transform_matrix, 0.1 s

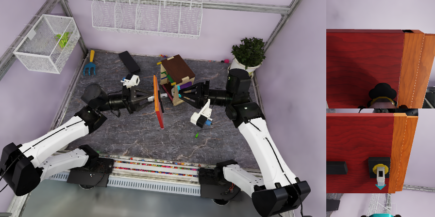R 206 -77 367, 8 99 -14, -2 14 99, 21. L 192 39 350, 18 -97 14, -2 14 99, 28. Camera -160 -30 888, 50 3 -87, 10 -100 2
right matrix: -0.996 -0.016 0.083 0.206 0.080 0.140 0.987 -0.077 -0.027 0.990 -0.138 0.367; gripper: 0.021
left matrix: 0.984 -0.016 0.177 0.192 0.178 0.135 -0.975 0.039 -0.009 0.991 0.136 0.350; gripper: 0.028

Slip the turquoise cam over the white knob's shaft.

right matrix: -0.994 -0.013 0.105 0.208 0.102 0.147 0.984 -0.067 -0.028 0.989 -0.144 0.364; gripper: 0.000
left matrix: 0.984 -0.017 0.177 0.192 0.178 0.136 -0.975 0.039 -0.007 0.991 0.137 0.350; gripper: 0.000
